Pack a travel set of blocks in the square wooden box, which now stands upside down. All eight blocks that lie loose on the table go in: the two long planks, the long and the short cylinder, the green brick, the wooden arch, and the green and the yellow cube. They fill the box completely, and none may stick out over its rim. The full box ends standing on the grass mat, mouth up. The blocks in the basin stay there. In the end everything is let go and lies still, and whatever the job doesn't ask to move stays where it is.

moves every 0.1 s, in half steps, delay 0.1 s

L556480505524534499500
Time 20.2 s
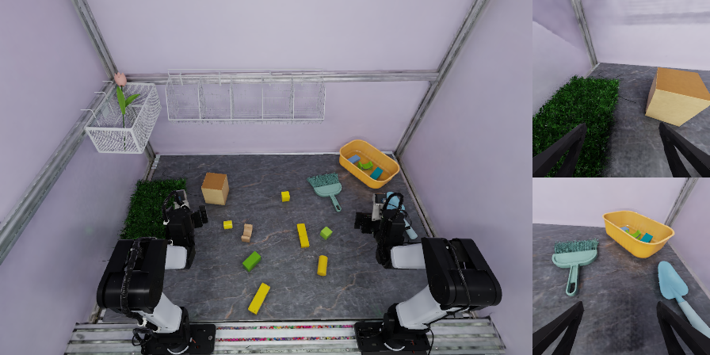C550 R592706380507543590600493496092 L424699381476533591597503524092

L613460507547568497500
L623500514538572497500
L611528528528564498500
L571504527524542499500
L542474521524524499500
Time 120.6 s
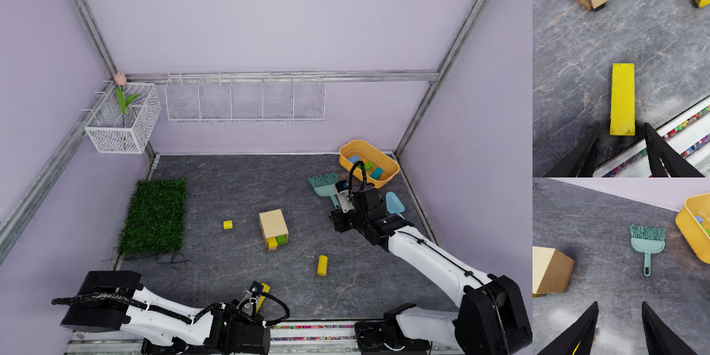C550 R555690367476573564594500535054 L486720300527580553588502452053

L500500500500500500464
L500500500500500500464
L480502502500498508479
L463506504502496517490
L483462511500486506490
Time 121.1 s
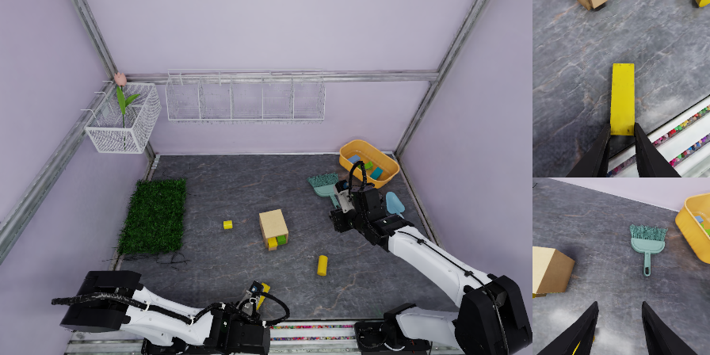C550 R555690367476573564594500535054 L485720300526581553588503452028

L508416517499474493490
L537408537500452494490
L555422553501434499490
L553454568502422511490
L548470572502420514490
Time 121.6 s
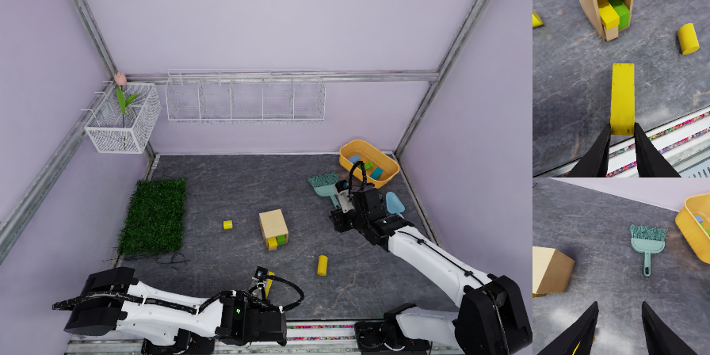C550 R555690367476573564594500535054 L495708307512582556598501479028

L555466574505426506490
L564462574508432500490
L550484571508444500490
L532502566507456504490
L497510552505472509490
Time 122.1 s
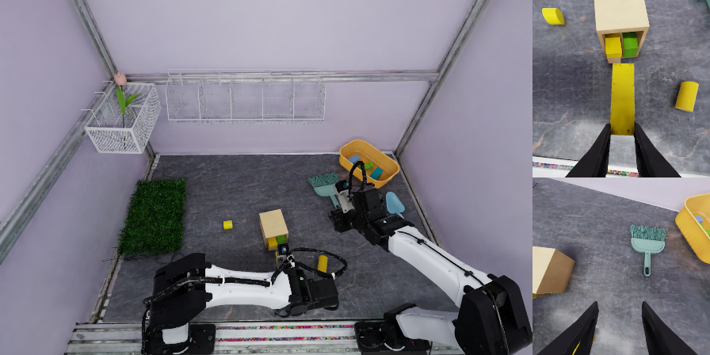C550 R555690367476573564594500535054 L511704321491582556598498519028

L480510540505482512490
L478504523507492510490
L485502514505496509490
L490502507505498509490
L488502505505498509490
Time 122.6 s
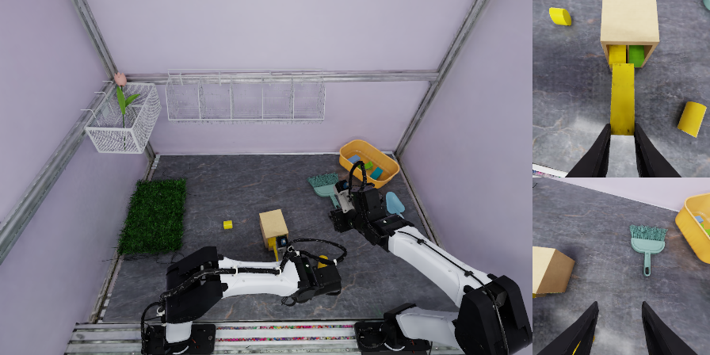C550 R555690367476573564594500535054 L510705325486582555597499526028

L488502505505498509490
L488502505505498509490
L490502504505498509490
L491502503503498506490
L496498501
L500496503
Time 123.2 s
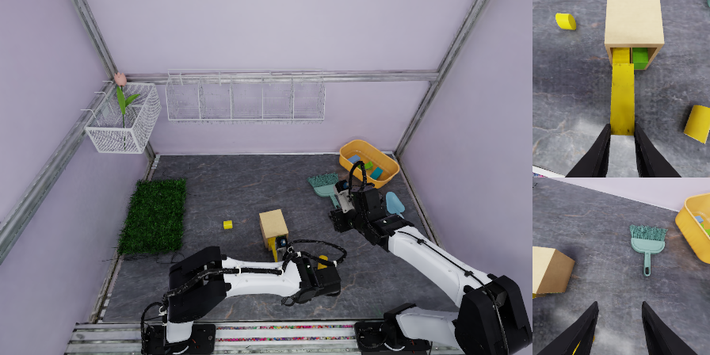C550 R555690367476573564594500535054 L508706326483580557596502527028

L503496500
L503496500
L504496499
L506498500
L506498500
L503498500
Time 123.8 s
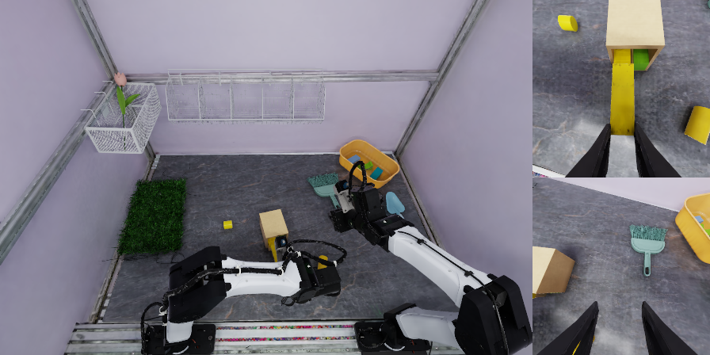C550 R555690367476573564594500535054 L508705326483580557596502527028

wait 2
L500504511
L498506524497502500490
L498506527
L498504524
L501504513
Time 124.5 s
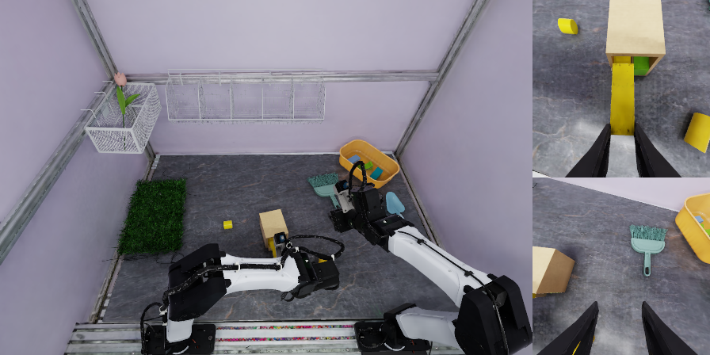C550 R555690367476573564594500535054 L507705329482580557596502528028

L503504506
L501506504
L500508503
L499506501
L497506500
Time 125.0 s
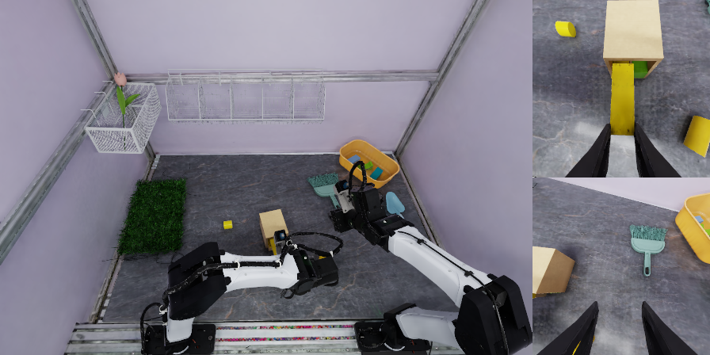C550 R555690367476573564594500535054 L508705330483580557596502527028

L497508500
L497508500
L497508500
L496506498
L497504497
